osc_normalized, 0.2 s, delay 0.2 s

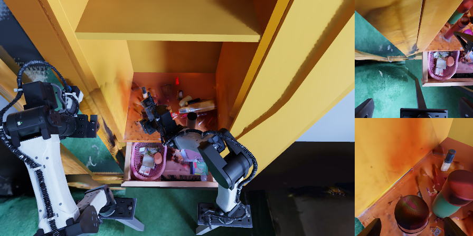R 368 113 125, 64 61 -47, 69 -73 0, 69. L 192 278 319, 50 0 -87, 2 -100 1, 94. Camera -127 -37 895, 54 2 -84, 5 -100 2

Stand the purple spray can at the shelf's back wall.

[0.021, 0.019, -0.028, 0.000, 0.000, 0.000, -0.47, 0.000, 0.000, 0.000, 0.000, 0.000, 0.000, -1.00]
